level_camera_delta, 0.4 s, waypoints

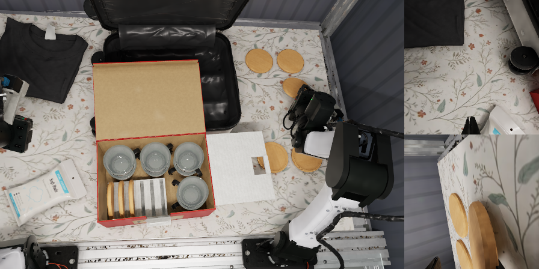R 417 841 477, 20 45 87, -10 89 -44, 45. L -311 704 278, 13 83 55, 98 -1 -22, 0. Camera 886, 11 93 36, 99 -12 0

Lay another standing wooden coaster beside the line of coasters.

R487464461499500500501 L500500500500500500500
